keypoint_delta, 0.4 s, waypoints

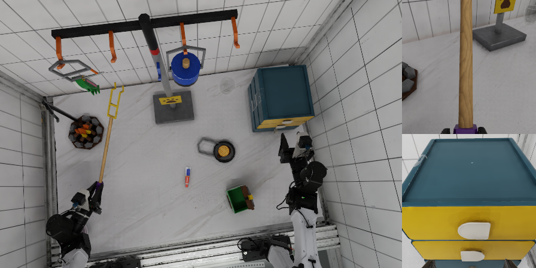R 325 943 175, -8 32 94, 100 1 8, 55. L -382 1029 -1, 37 27 89, 93 -2 -38, 20. Camera 1164, 0 98 19, 100 0 0

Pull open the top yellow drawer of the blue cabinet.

R504523544494501498503503499 L500500500490500504510500496
